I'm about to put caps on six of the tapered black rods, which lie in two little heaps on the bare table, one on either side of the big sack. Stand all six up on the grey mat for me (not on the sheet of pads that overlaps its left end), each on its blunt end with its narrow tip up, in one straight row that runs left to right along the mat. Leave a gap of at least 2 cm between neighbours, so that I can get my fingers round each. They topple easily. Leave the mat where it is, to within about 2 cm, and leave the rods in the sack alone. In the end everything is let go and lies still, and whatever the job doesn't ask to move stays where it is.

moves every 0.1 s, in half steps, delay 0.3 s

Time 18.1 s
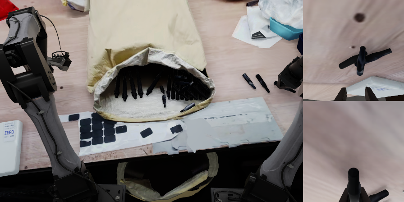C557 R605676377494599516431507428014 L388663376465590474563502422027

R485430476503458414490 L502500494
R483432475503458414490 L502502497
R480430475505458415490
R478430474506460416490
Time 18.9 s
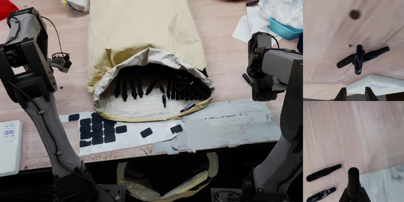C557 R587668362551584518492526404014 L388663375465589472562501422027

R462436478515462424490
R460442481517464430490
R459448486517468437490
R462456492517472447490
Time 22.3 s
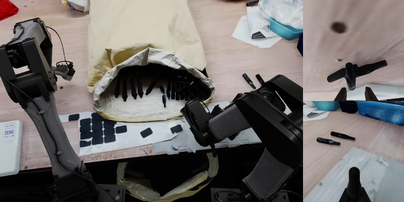C557 R564671349575532558561499421013 L389671372466589469562496422027

R500520500 L488518511506500502500
R500520500 L488516511506500502500
R501518498 L489514510506500502500
R501514498 L488510507506500502500
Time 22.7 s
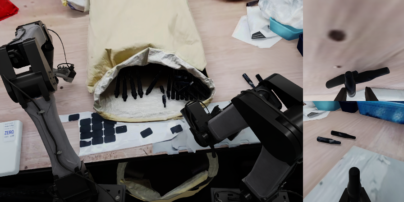C557 R564672349575532558561500421013 L389674372466589469562496422027

R501514498 L489506510506500502500
R501514498 L488502511506500502500
R501514498 L488500511506500502500
R501512498 L489500510506500502500
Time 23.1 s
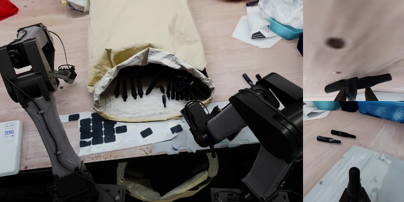C557 R564672349575532558561501421013 L389676372466589469562496422027

R501508498 L489500510506500502500
R500504500 L491498506
L492498502
L494498501
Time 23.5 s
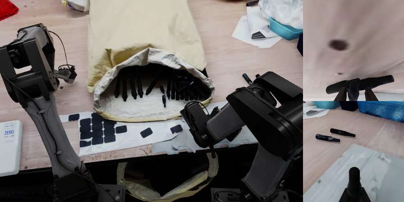C557 R564674349575532558561499421013 L388676373465589470562498421027

L497498501
hold
hold
hold
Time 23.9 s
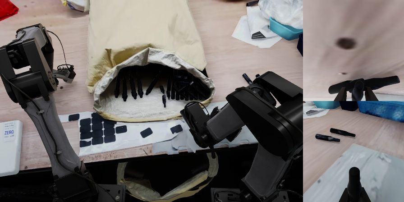C557 R564674349575532558561499421013 L387676373465589471562499422027

hold
hold
hold
R500500500502502501523 L500498500500498500479
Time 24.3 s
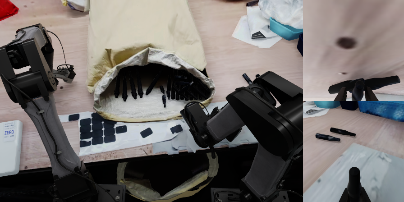C557 R564674349575533558562499421013 L387676373465589471562499422027

R500500500502502501523 L500498500500500500479
R500500500502502501518 L500498500500500500490
L500498500500500500493
L500498500500500500493
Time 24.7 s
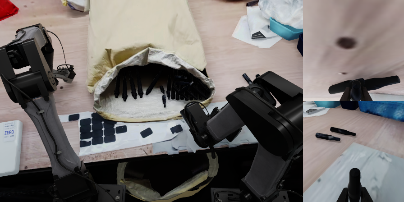C557 R564674349575533558562499421026 L387676373465589471562499422015

L500498500500500500493
hold
hold
hold
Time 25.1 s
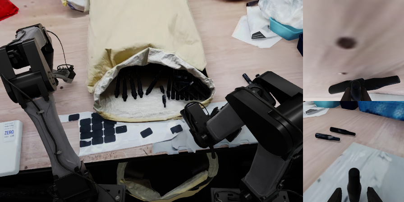C557 R564674349575533558561500421035 L387676373465589471562499422014

hold
R500494488499502497500 L502488497498498499490
R500490474498502496500 L504480491497498498490
R492478469500498496500 L508462488496498495490
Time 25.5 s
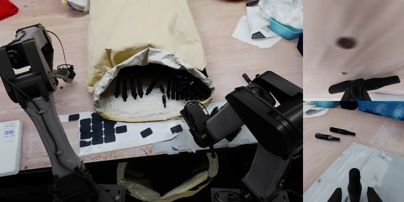C557 R564674349575533558561500421035 L387676373465589471562499422014

R481466466503492495500 L513448484493500493490
R471446467503484495500 L523428475511492479490
R464432467503476495500 L532414466530484465490
R460434481482466495500 L562398437538478460490
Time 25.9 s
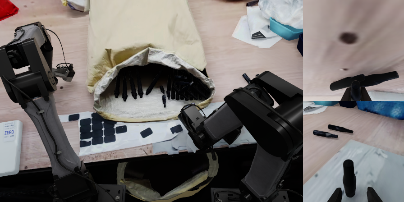C557 R563674346575534557562498421035 L387674374466589471562499422014

R458446495461458494500 L589380424541476462490
R463450514450452496500 L629390426538478467490
R458452528448448500500 L655412433533480467490
R462450547458444506500 L672438439528484468490
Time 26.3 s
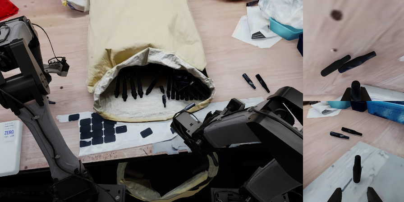C557 R555665343565536567572499430035 L391664367481596479568498427014

R467450562465440511500 L681452445524486470490
R479454577476434511500 L682462450526488471490
R480448594489430514500 L681468455527486472490
R491448606501424513500 L680478468531486470490
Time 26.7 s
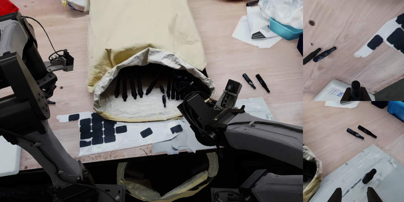C557 R552657347550552569584489447035 L411650356495600494573500432014

R499444613511418512500 L679484484538486467490
R512450610518418509500 L683490504543486463490
R519454607523418508500 L686490517546488458490
R528464601526416505495 L693486529549490453490
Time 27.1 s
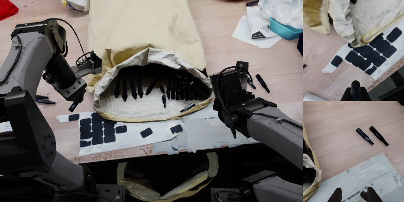C557 R558656356532566568594488467035 L439646348506600504573499432014

R537468595531416501495 L698482539550492449490
R545472586533420500500 L702474544550494444490
R550474577537424498500 L706466549553496439490
R550480566537434498500 L707458552556496436490
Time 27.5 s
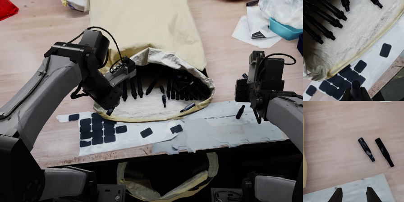C557 R570659366510571569599495491033 L468647345521596520571499429014

R551486554535442497500 L707452555558496435490
R542488546533454497500 L703450557558494432490
R538488541530464498500 L700452555556492431490
R528486534524478499500 L687452546553490432490
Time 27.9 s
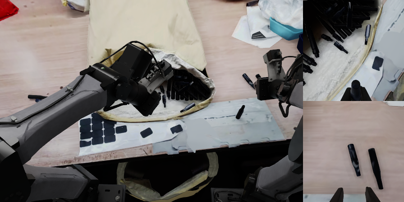C557 R583666372489570570599502514031 L498648346542584534566497425014

R527486529520488499500 L680444538554490430490
R514478526518492497500 L656450527548490436490
R507472526519490496500 L633458519543492440490
R503466525519490496500 L601470513537492450490
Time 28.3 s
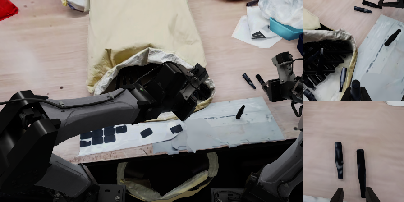C557 R591670375481568571597504523031 L526652348559566546562498422014

R501466524519490496500 L578482508530494457490
R499468523519490496500 L556488502523494467490
R500470522519490496500 L540492497517496473490
R500472522519492496500 L523498494512496481490
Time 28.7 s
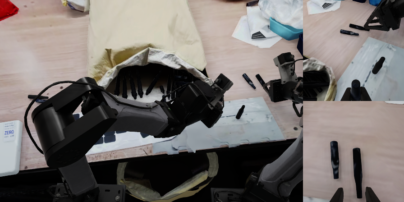C557 R593671375481568570597504522031 L545657349569550553561500421014

R503476518515494495500 L513508491506498490490
R502482511511496498500 L507498493504498491490
R501490506 L508486495505498489490
R502496501 L508478495506498487490
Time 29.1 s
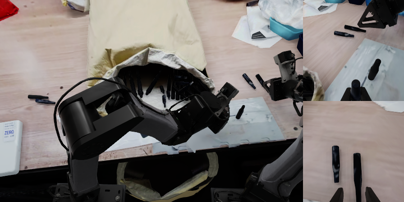C557 R592669377480565573597502525031 L550663348570546554561502421014

L508478495506496487490
L508478495506496487490
L508478495506496487490
L508478498506498487490
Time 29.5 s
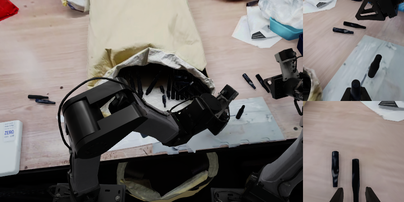C557 R593667378479562576596500527031 L550665348570547554561502420014

L507476504506498487490
L506478506505498489490
L504484505504498491490
L503490502
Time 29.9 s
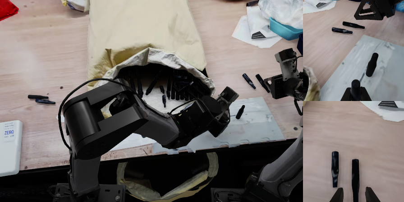C557 R593667378479562576596500527031 L550665347570546555561502421014

L502496501
hold
hold
L498504499
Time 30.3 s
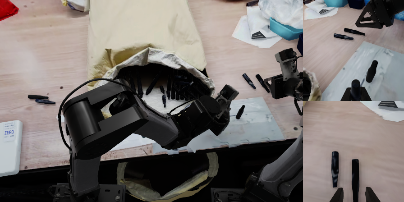C557 R593667378479562576596500527031 L551662347571541557562500422014

L498504499
L499504497
L499504497
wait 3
R496508509 L502514497
R493514522 L504524493500502500490
R492524528 L504528493501502498490
R494532534499500497500 L503524495503502495490
R496530536 L506510499504500493490
R502524534506500494500 L508498503504500493490
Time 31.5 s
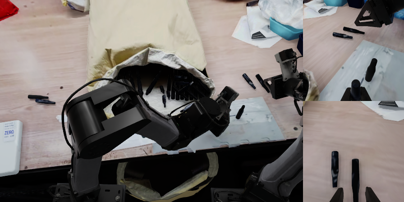C557 R592668378479562575596501527031 L551665347571542556562500421014

R507512530507502493500 L506498502
R506510528506502494500 L503500502
R504510524506502494500 L503502502
R501514520
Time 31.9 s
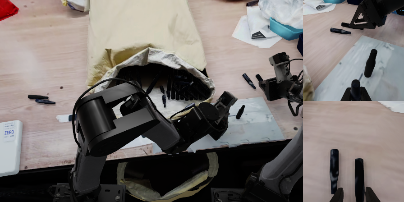C557 R591674380477563574596502528031 L551668346572541556561500421014

R501516517
R500516514
R499518513
R496518509
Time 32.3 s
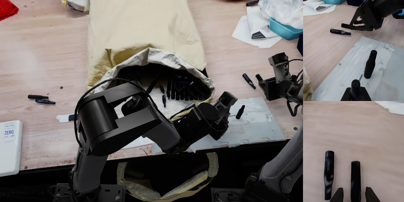C557 R592676382479562575596500527031 L552668346573540556561500421014

R496514509
R496512507
R494512506
R494512506
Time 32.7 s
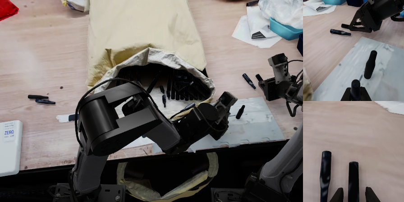C557 R592677383479562576596499527031 L552668346573540556561500421014

R494514506
R495512504
R497508501
hold
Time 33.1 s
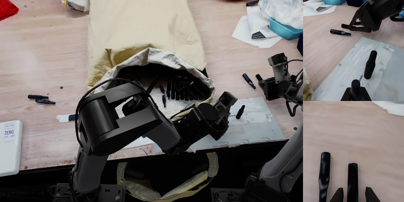C557 R592677383479561576596499527031 L552668346573539556561500421014

hold
hold
hold
hold
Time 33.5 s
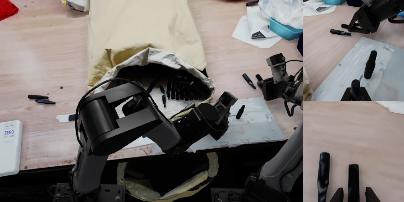C557 R592678384480562576596498527031 L552668346573539556561500421014

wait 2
R500500500499498502475 L500502500500500500523
R500500500499498502475 L500502500500500500523
R500500500499498502489 L500502500500500500518
R500500500499498502493 L500494500
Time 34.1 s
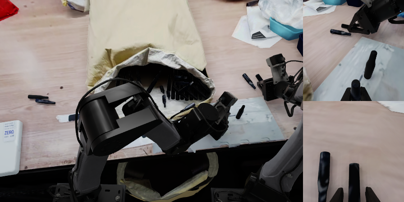C557 R592678384480562576596499527024 L552668346573539556561500421016

R500500500500498500493 L502490501
R500500500499500502493 L502492501
L502492501
L502492501
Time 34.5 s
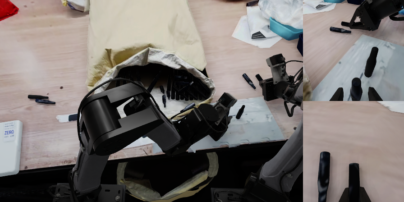C557 R592678384480562576596499527014 L552670346572541556561500421036

L502492501
L500492500
R498496496496500502490 L495488497
R495490492495498504490 L487484491
R491476487491500506490 L475478484499500502500
R490462482487502509490 L466466478
R488462471473518523490 L459448471501500503500
R491462463460534536490 L452444464498500506500
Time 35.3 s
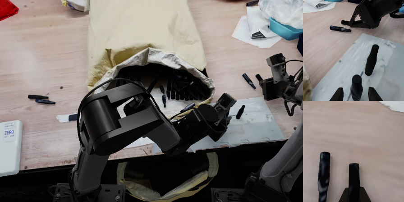C557 R592678384479563575596500527014 L551671346572542556561501421036

R492458461454546542490 L437468469496506528500
R489460457450550544490 L425494480494512546500
R485460450446554546490 L401510496493516562500
R481462445446554546490 L382518505491518570500
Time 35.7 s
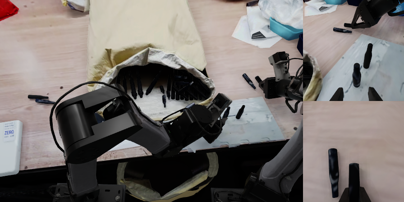C557 R590676380476570567597516518014 L545663341572542556561501421036

R480460442445556545490 L360502517490520572500
R477460440446556544490 L353482522491522570500
R477460440445556541490 L346466522489522565500
R475462439446556539490 L343464518489522562500
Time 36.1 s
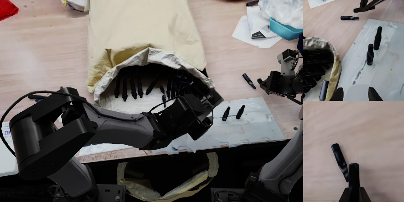C557 R588672375472579554591540489014 L531660342561558553556515419036

R473462438446556536490 L340466511487522558500
R472464437444556535490 L341466507486522555500
R472464437442554534490 L342464501484520551500
R471464438441554533490 L345460498484520547500
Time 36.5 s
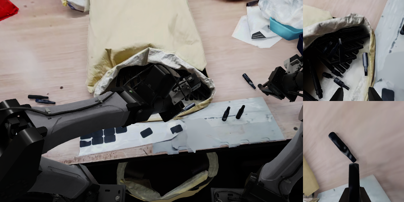C557 R585668368466585541573551455014 L508652352543573552548530418036

R469470437439554532490 L347462494484522544500
R468478435435554534490 L347466490483522541500
R467486433432554535490 L347470487480522539500
R467490433431554534490 L348474485479522536500
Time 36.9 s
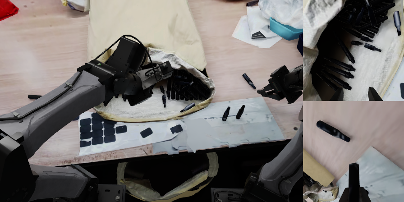C557 R582664362459586529549548427014 L483645359524583550538539416036

R468494439435548532490 L348484485477522535500
R471494446439544532490 L351500485473522535500
R475496458447538528490 L351516485468522532500
R479496463453532525490 L348520485466520531500
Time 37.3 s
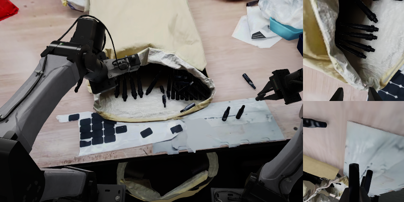C557 R578662356451586516523530408014 L456639363506588547529543415036

R482496469462526518490 L345524486466518531500
R487496472469520515490 L343528485465518532500
R491498477477514514490 L338538486463518536500
R493498481484508511490 L334546488462518537500
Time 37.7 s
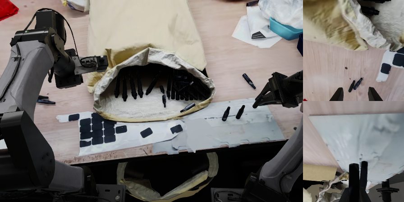C557 R576664353444583506505511401014 L430640365492592537519538410036

R493496481487506509490 L347556494461516539500
R491490480488504507490 L358560506462514540500
R490490482488504507490 L395566516467512536500
R490490482488504507490 L419568519469508533500
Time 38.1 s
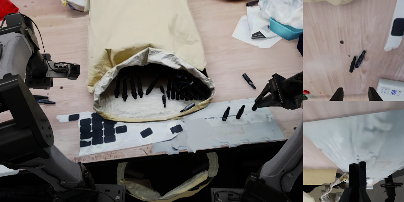C557 R576665352442581504500505400014 L404647365477595523510526404036

R490490482488504507490 L458564513473506523500
R492490483491504506490 L484560511476504515500
R494492487494504506490 L505546503481504504500
R497494493 L521538497483506496500
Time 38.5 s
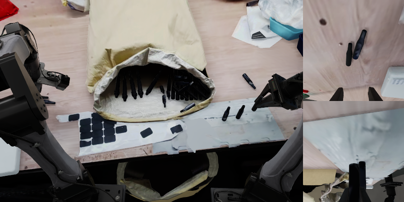C557 R575665352441581503500503400014 L388659368462592510502511401036

R498496496 L517524492486502496500
L510516488489500495500
L507514485489500495500
L505514484491500496500
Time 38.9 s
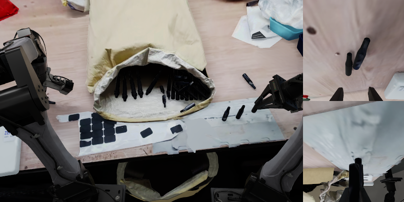C557 R575664350439579501498500400014 L388666370458591505499505400036

L507512485491500496500
L505514484489500495500
L505512484491500496500
L506510487491500496500
L505502489492500497500
